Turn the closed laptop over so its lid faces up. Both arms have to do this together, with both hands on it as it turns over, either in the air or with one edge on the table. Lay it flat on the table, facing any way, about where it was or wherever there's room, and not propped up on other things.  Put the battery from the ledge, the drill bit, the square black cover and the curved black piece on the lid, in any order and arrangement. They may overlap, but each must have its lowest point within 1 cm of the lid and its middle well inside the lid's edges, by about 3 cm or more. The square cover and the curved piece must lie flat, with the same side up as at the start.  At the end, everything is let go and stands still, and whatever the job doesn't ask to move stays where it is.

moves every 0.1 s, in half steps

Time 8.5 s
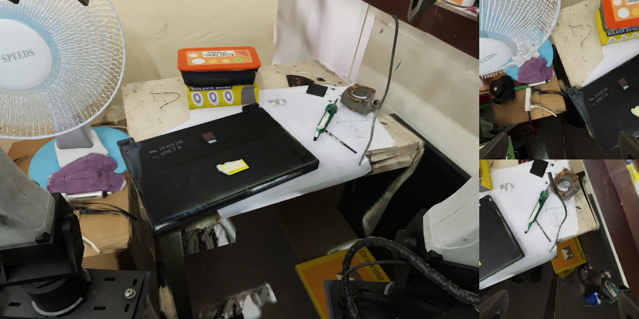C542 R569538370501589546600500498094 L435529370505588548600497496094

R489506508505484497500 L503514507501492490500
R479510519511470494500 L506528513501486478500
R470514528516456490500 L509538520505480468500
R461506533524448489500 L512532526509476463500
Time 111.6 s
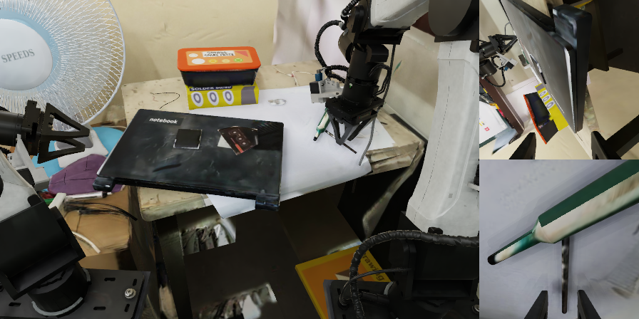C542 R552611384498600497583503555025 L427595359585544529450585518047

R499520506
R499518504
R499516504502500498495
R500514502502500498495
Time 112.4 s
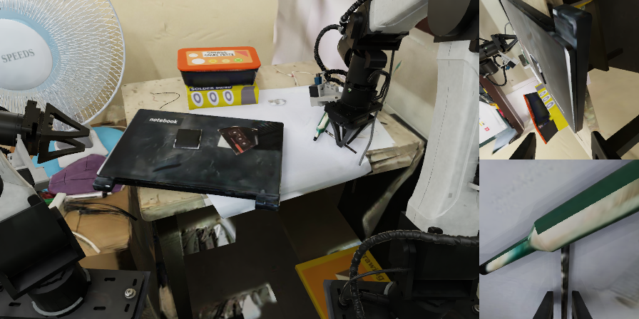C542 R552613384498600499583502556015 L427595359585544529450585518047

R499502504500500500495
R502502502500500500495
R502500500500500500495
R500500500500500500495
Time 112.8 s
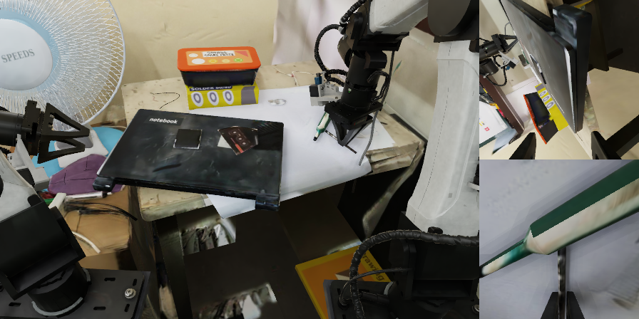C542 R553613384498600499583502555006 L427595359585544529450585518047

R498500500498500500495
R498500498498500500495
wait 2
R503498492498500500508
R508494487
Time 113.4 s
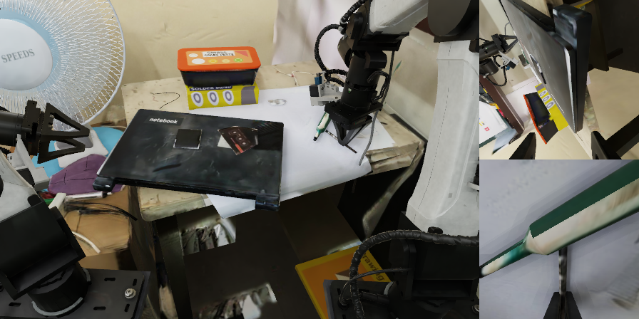C542 R553613384498600499583502555004 L427595359585544529450585518047

R508484483
R511476481
R509462481
R509448481
R504432488
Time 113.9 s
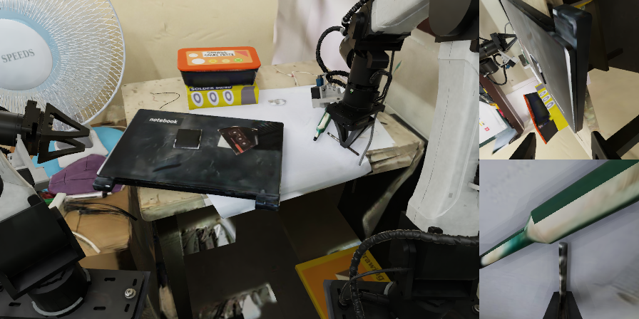C542 R553613382498600495583504555005 L427595359585544529450585518047

R502416500
R503420510510498499500
R503434508510498499500
R502450500508498499500
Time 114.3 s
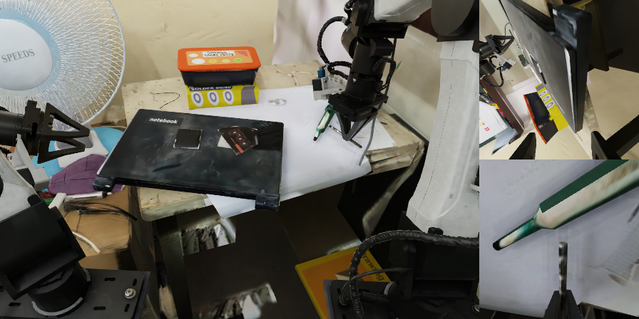C542 R553608382498600495583504555005 L427595359585544529450585518047

R502456500508498499500
R501456504510500499500
R501458506510500499500
R501462506510500499500
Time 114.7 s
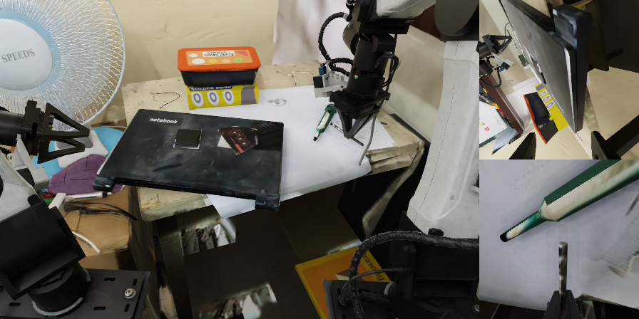C542 R553605382498600496583503555005 L427595359585544529450585518047

R501474506506500499500
R501488504
hold
R502504498
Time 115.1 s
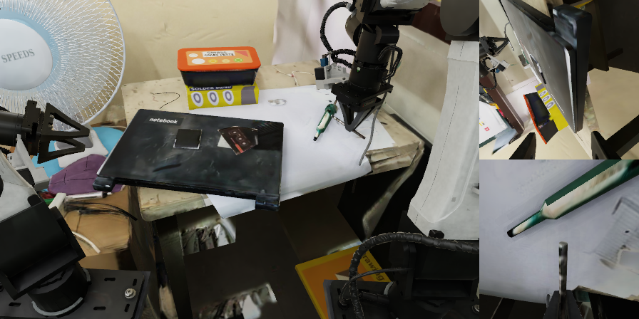C542 R553602383498600499583502555005 L427595359585544529450585518047

R502504500
R502504500
R502504500
R502504500
R502504500
R502504500
R502504500
R502504500
R473498506500492498500
R444490510503484496500
R442490512503484496500
R428490512503482496500
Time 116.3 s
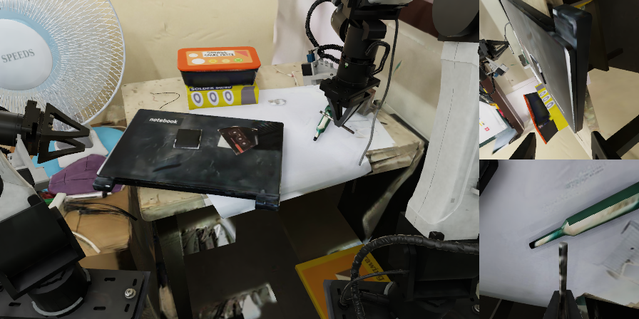C542 R546600384498600501578500562005 L427595359585544529450585518047

R428490510501482494500
R422490511501482492500
R442498508499488494500
R443504504499488494500
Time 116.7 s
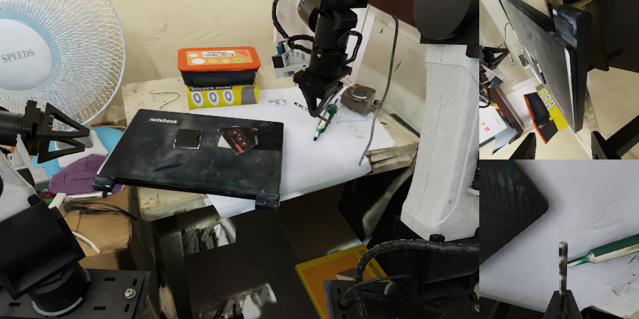C542 R533597386499600505570497572005 L427595359585544529450585518047

R441504504499488494500
R426500510501484492500
R438502507501488494500
R437504505503488494500
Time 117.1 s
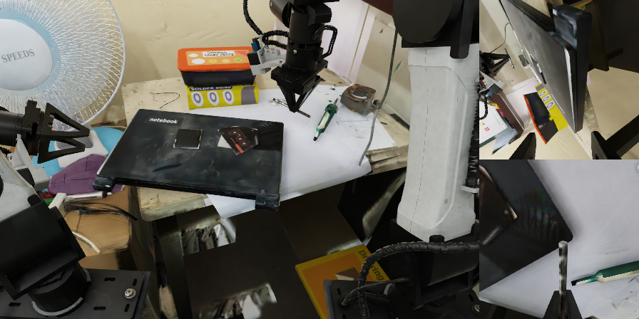C542 R523595387500600507562494579005 L427595359585544529450585518047

R439504503503488492500
R426502510505484491500
R440506508503488492500
R437508505503486492500
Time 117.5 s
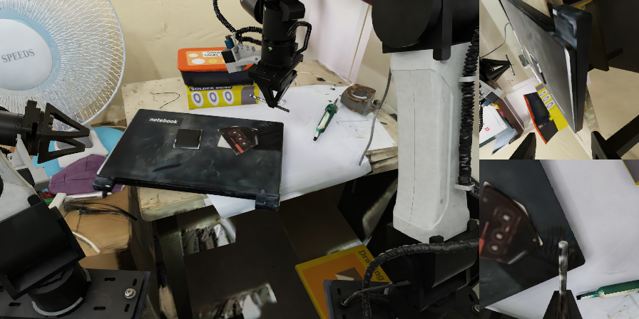C542 R512593387501599511553490584005 L427595359585544529450585518047

R437508505503484492500
R424506509505480491500
R441508506505486493500
R437512501505484493500
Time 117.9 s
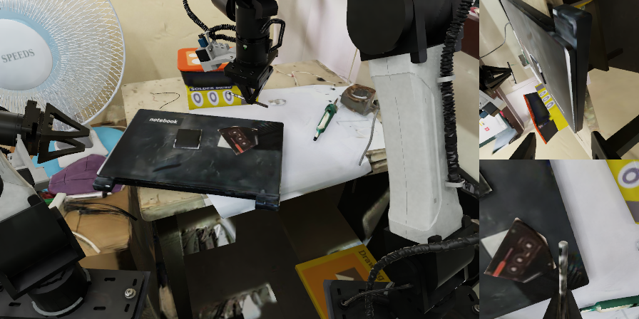C542 R501592388501599514544486589005 L427595359585544529450585518047

R437516503505482493500
R422516511507478493500
R412524510509472491500
R408528505509468491500
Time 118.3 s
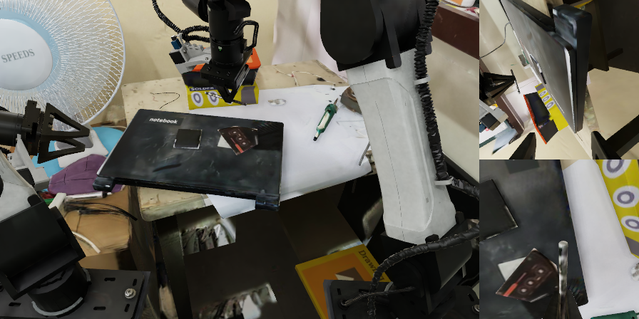C542 R489593389501598519533482593005 L427595359585544529450585518047

R437528503507478491500
R448532509507480491500
R452536513507482491500
R451542517507482493500
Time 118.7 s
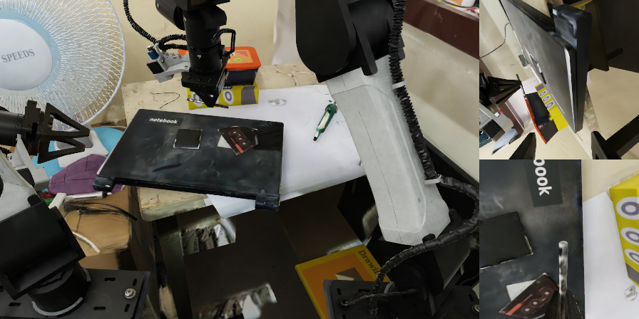C542 R481596388501598521523479595005 L427595359585544529450585518047

R451548515507484495500
R466550509505488495500
R478546509507494497500
R486542510506498499500
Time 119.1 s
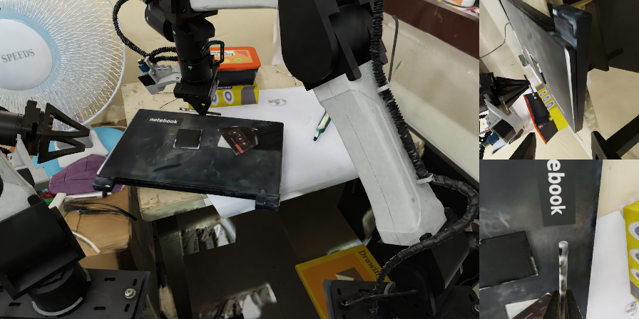C542 R477601388502598521517479596005 L427595359585544529450585518047

R491544507
R494546501
R494544501503498496500
R493538503
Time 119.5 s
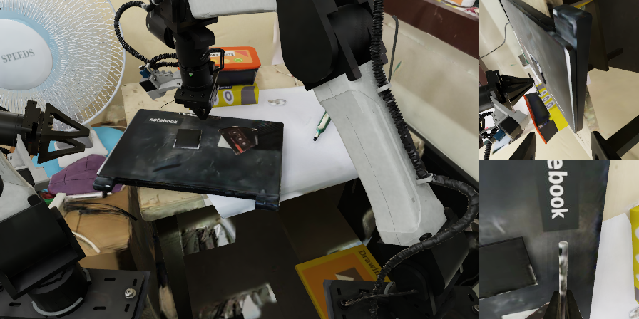C542 R478604388503598521517478596005 L427595359585544529450585518047

R493536503
R494538501
R494534501
R494532501501500496514
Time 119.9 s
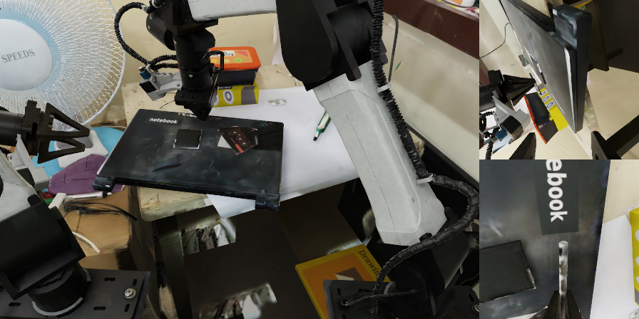C542 R477604388502598522517478596007 L427595359585544529450585518047

R494532499501500496512
R494532499501500496507
R494530499
R496528499
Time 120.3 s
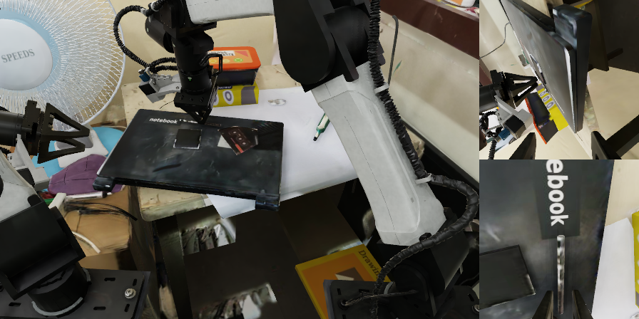C542 R477606388503597522516477596017 L427595359585544529450585518047

R498522498
R500500500
R500478502
R500458502
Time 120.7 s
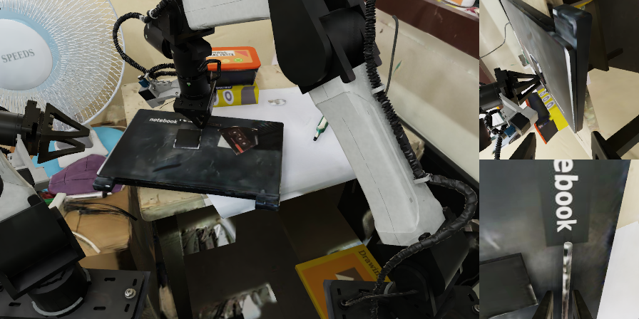C542 R477608388504597522515477596017 L427595359585544529450585518047

R500438502
R500442502
R505460497
R507476491
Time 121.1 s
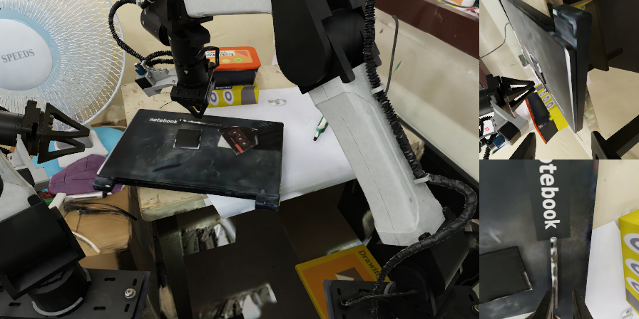C542 R476603389503597524516476596017 L427595359585544529450585518047

R507482491
R505480495
R505480497
R502482498
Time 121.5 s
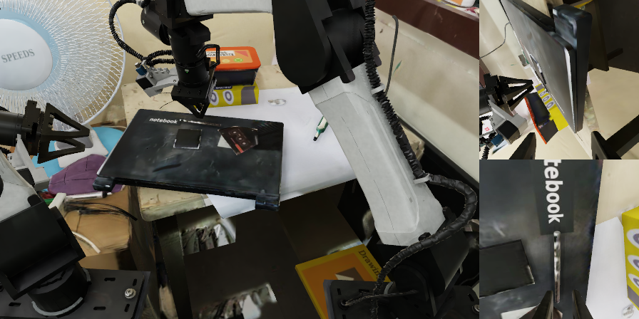C542 R476602389504597523515477596017 L427595359585544529450585518047

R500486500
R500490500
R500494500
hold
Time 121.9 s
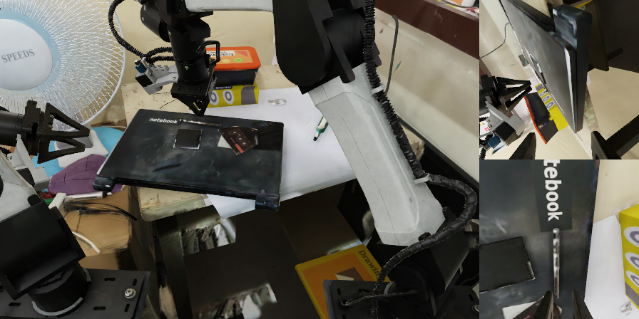C542 R477601388504597522515477596017 L427595359585544529450585518047

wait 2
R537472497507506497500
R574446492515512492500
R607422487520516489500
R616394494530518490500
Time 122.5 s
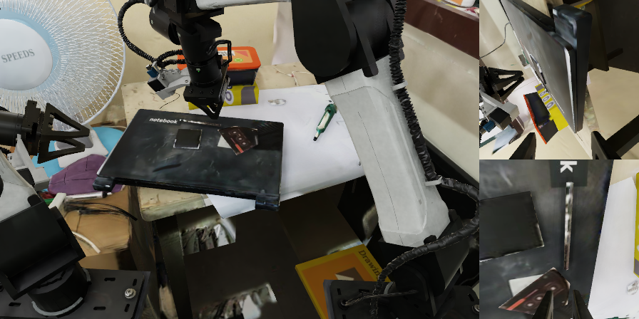C542 R487597384512597523517475595017 L427595359585544529450585518047

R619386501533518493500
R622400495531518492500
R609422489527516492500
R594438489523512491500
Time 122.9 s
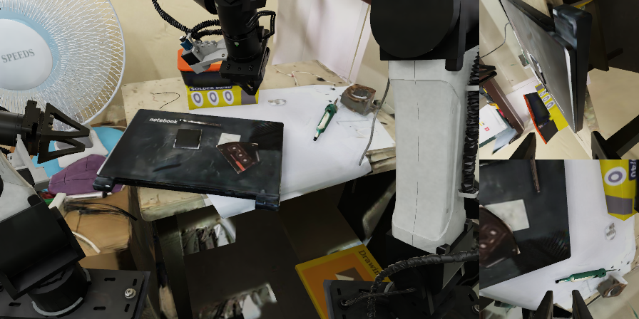C542 R505583382518592534523463590017 L427595359585544529450585518047

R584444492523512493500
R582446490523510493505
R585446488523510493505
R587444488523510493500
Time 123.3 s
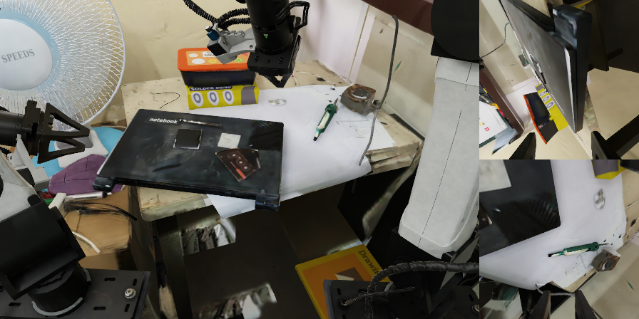C542 R517576379524589539527455585021 L427595359585544529450585518047

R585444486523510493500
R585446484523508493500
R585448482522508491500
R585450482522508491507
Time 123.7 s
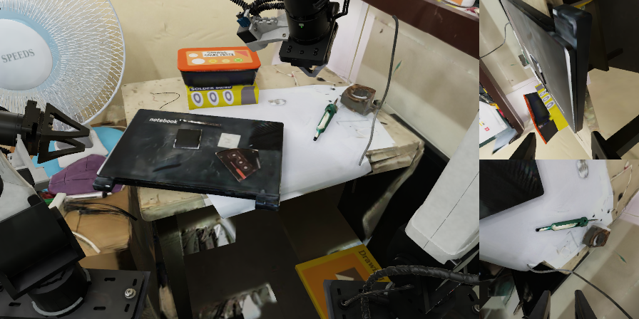C542 R530568376528585545531447579023 L427595359585544529450585518047

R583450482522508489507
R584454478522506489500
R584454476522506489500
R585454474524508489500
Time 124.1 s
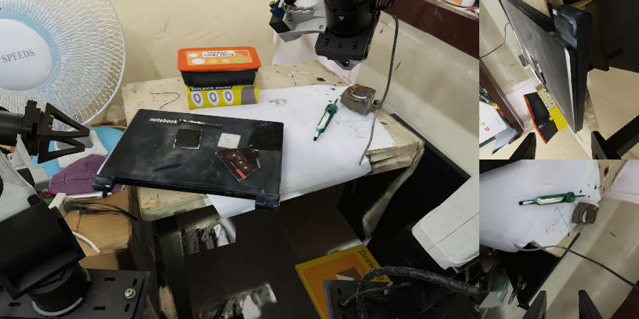C542 R543561372533580550533440573028 L427595359585544529450585518047

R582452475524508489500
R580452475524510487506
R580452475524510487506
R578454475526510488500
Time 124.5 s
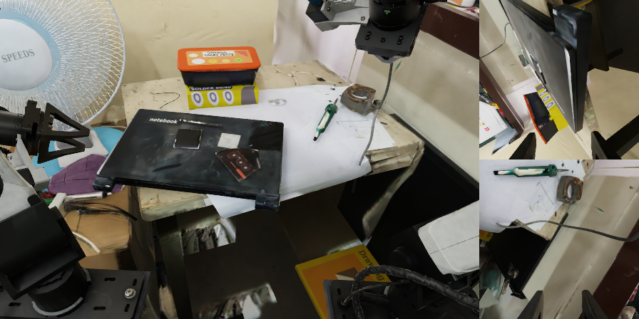C542 R556554367539573555535432565033 L427595359585544529450585518047

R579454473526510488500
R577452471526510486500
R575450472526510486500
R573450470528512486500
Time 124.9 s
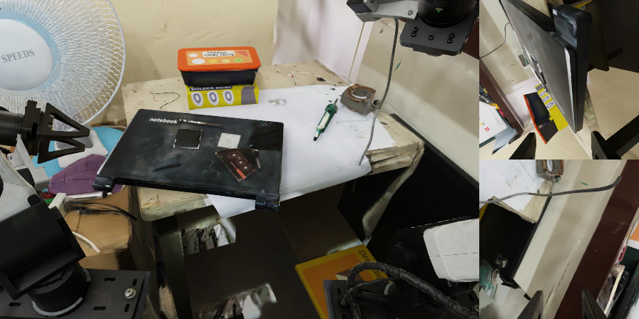C542 R569548361546566559536425555033 L427595359585544529450585518047

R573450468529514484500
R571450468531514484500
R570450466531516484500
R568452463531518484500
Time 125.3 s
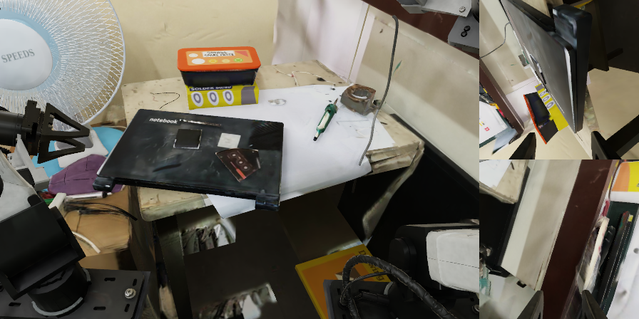C542 R581541354556556561537417542033 L427595359585544529450585518047

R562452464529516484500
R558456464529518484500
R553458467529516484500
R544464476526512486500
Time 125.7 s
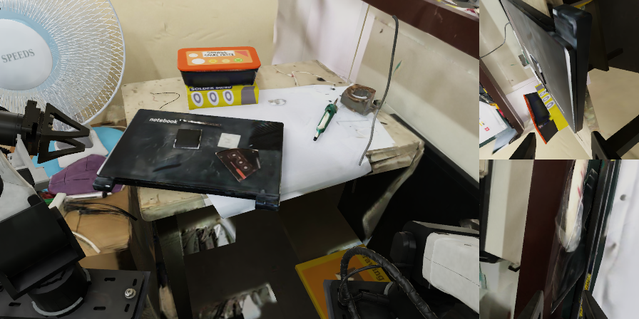C542 R593536345569546556536411528033 L427595359585544529450585518047

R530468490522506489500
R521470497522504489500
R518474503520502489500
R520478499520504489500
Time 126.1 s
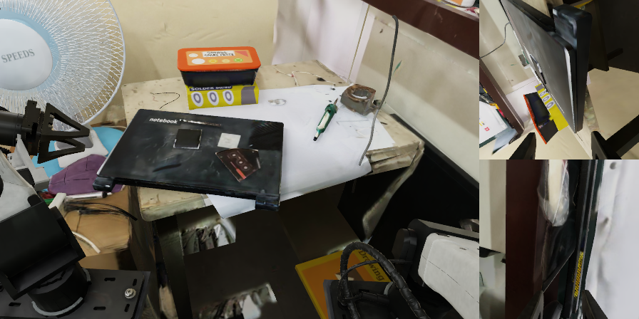C542 R598534341574540553534408521033 L427595359585544529450585518047

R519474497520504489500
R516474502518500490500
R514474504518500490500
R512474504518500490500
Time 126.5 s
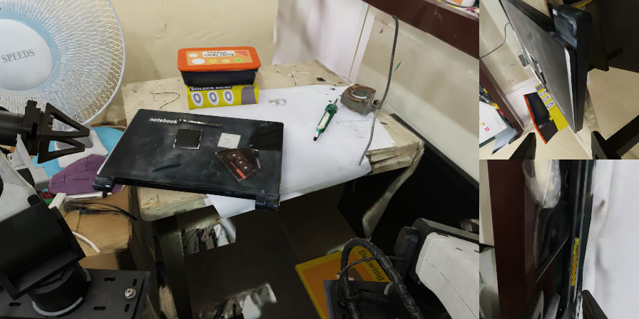C542 R601533338578537550534407517033 L427595359585544529450585518047

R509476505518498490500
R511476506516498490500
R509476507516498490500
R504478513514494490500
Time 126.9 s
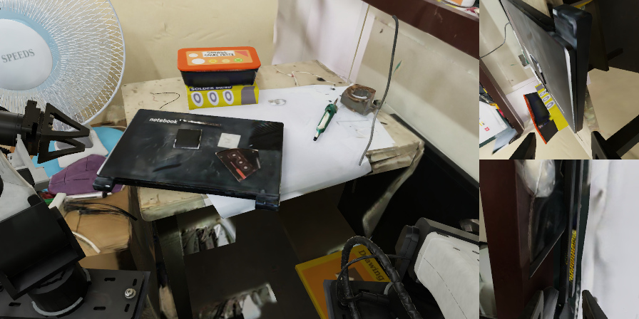C542 R603533337580536549533407514033 L427595359585544529450585518047

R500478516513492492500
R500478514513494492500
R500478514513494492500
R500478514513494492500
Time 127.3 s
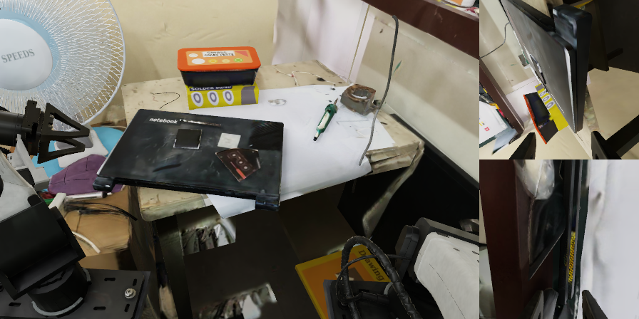C542 R602532337579535550532406514033 L427595359585544529450585518047

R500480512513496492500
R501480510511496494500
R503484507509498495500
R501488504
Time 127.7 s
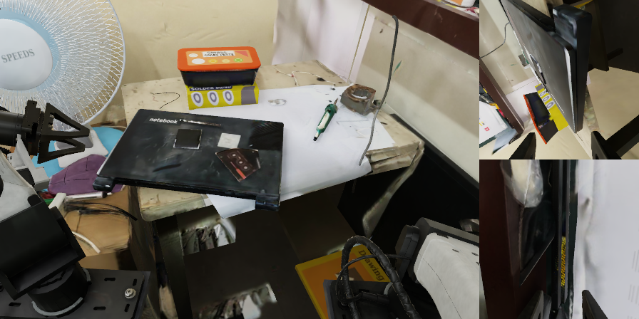C542 R603530339579530553529405510033 L427595359585544529450585518047

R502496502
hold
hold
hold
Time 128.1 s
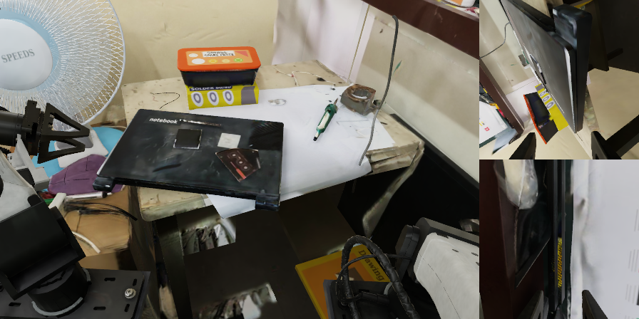C542 R603529339579529554529405509033 L427595359585544529450585518047

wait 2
R511504506
R525504512
R534506519
R536510529
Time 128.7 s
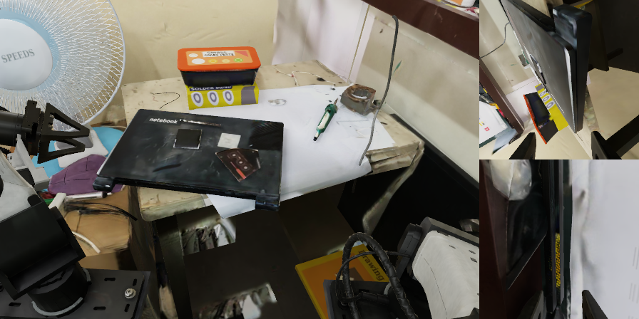C542 R607530339581529551529405508033 L427595359585544529450585518047

R531512535498494502500
R529510535
R526506530
R525506526
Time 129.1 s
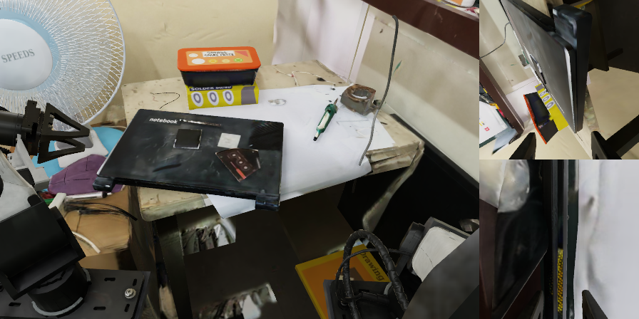C542 R611532343580531552530405510033 L427595359585544529450585518047

R519504521
R516502516
R510504514
R507508509
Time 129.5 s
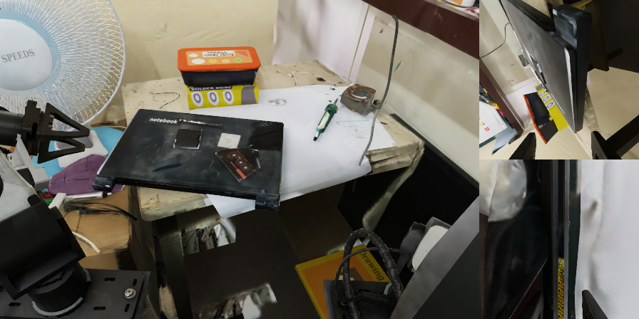C542 R613533345579530553530405510033 L427595359585544529450585518047

R503512507502500498492
R501514504500500500492
R502510502500500500484
R502510500498502502484
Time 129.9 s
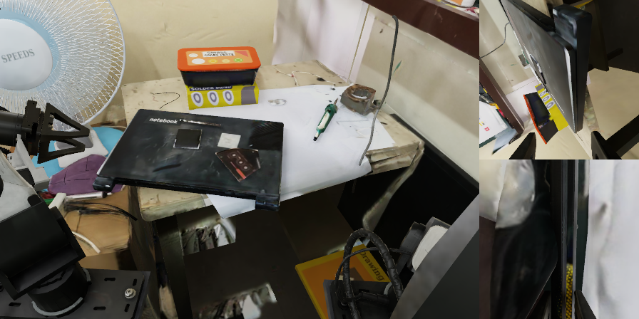C542 R613535345579530553530405510019 L427595359585544529450585518047

R502508500498500502487
R502506500498500502488
R502506500498502502492
R500506502500500502492
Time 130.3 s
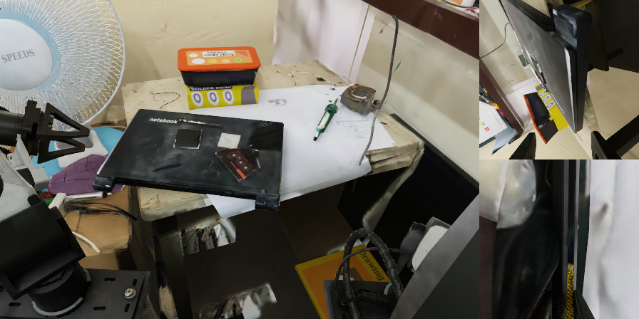C542 R613535345579530553530405510018 L427595359585544529450585518047

R500498500500500502492
R498488498
R494474497
R488458496
R481438491
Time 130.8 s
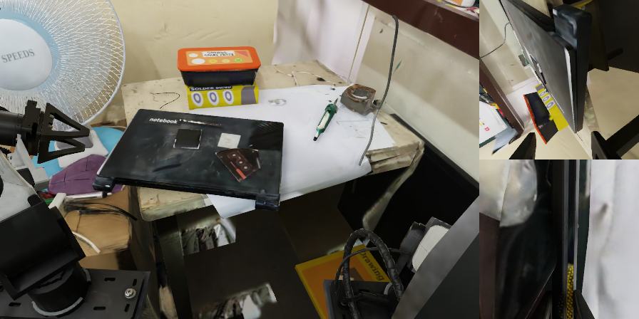C542 R612535345578533553531406512018 L427595359585544529450585518047

R477422491
R483430490507504495490
R494440487509508493490
R502448486513510492490
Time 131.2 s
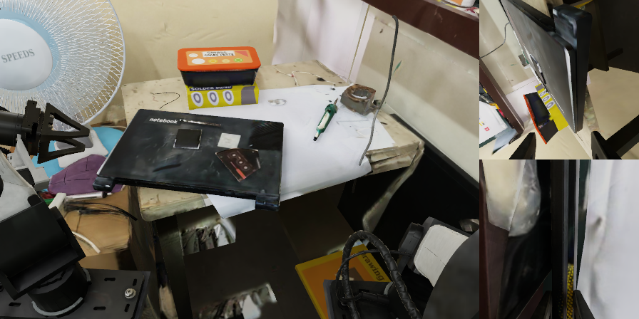C542 R609533346576537554533407518018 L427595359585544529450585518047

R504448486515510492490
R504448486515510492490
R504448486515510492490
R504450488515508492490
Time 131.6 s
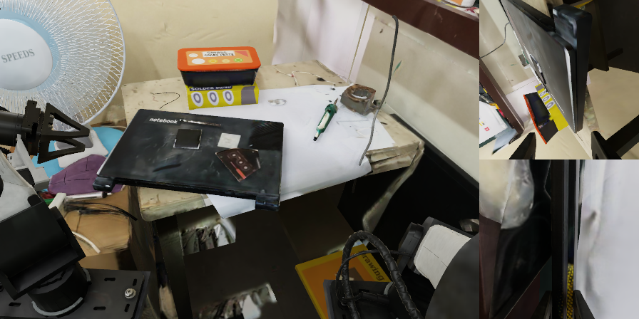C542 R610531345578536552532407516018 L427595359585544529450585518047

R503460494513504494490
R500474498511502495490
R500486502507500497490
R500488502507500497490
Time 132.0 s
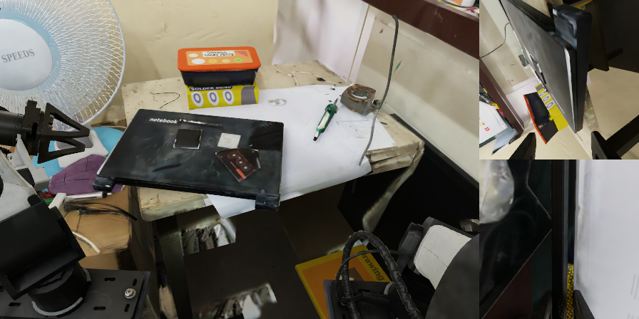C542 R610528344579533552531406513018 L427595359585544529450585518047

R499488504
R499490504
R500492502
hold
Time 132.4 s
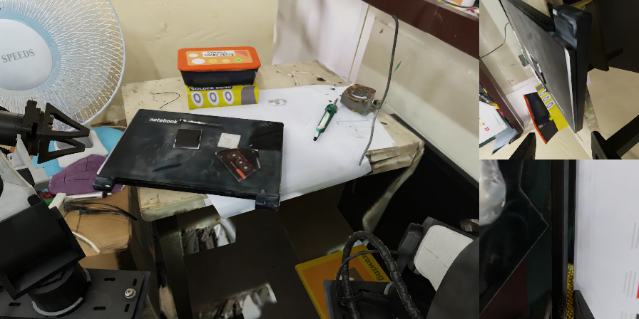C542 R610526345579531553530405511018 L427595359585544529450585518047

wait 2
R500504502
R500504500
R500504500
R500504500
R500504502
R500504502
R500504500
R485498480493498505490
R470494457491498507490
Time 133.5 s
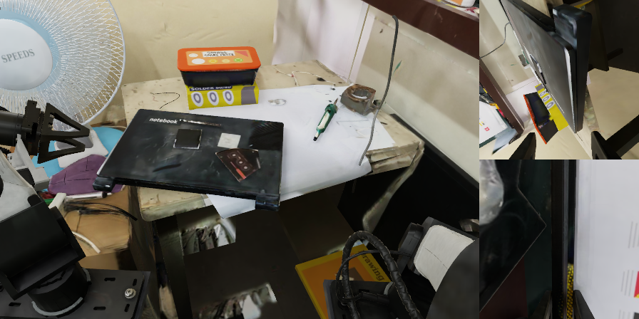C542 R610526344579531553530405511018 L427595359585544529450585518047

R453488435489502508490
R441486421487504508490
R453498433486506510490
R449512464486494512490
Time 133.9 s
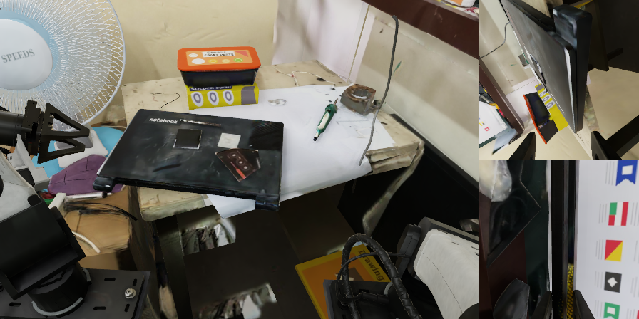C542 R601518335578530555529405510018 L427595359585544529450585518047

R441520488488484512490
R433530517488472514490
R436534523490472513490
R449538521490482513490
